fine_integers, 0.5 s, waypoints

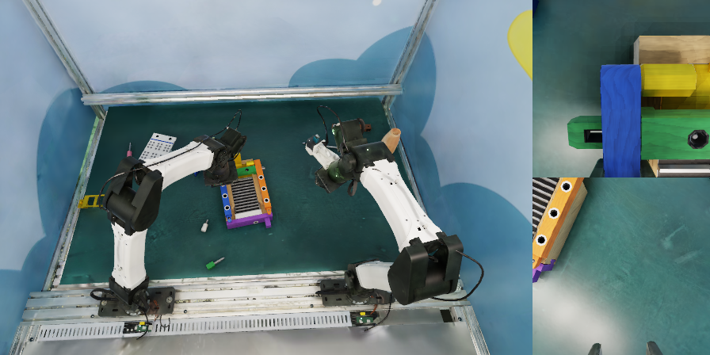R 270 -222 190, 35 25 -90, 57 -82 0, 27. L 360 78 56, 25 4 -97, 18 -98 0, 20. Camera -196 -40 946, 54 -3 -84, -5 -100 0
27030,-22211,18953,-28031,-8852,-6277,2738,35990,7802,5639,-30850,-2788,-3957,1982

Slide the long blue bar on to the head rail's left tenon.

27384,-20228,18189,-27293,-10003,-6453,2632,35926,8471,5636,-30605,-2802,-3773,3482
